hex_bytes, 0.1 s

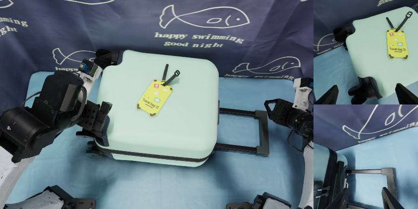R 361 878 375, -27 68 68, 89 45 -9, 53. L -157 709 320, 29 75 60, 90 1 -45, 84. Camera 1061, 0 92 40, 100 0 0

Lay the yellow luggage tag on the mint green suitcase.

800800800800800800743800800800800800800184
